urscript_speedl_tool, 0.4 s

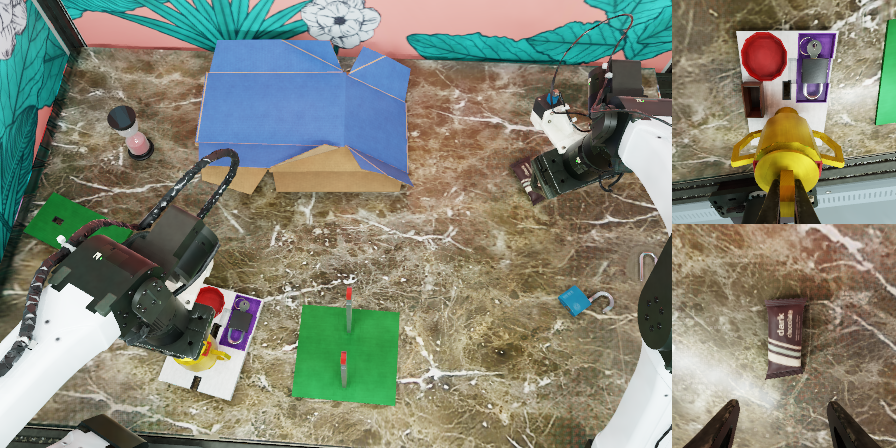R 325 799 441, -10 97 24, 93 1 37, 60. L -215 741 175, 0 100 0, 97 0 -26, 9. Camera 873, -2 91 42, 100 2 0

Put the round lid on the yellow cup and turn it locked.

speedl(in_tool([0.000, 0.000, 0.000, 0.00, 0.00, 0.00]), a=5) # right
rq_move(96) # right
speedl(in_tool([-0.004, -0.004, -0.006, 0.02, -0.02, -0.01]), a=5) # left
rq_move(255) # left
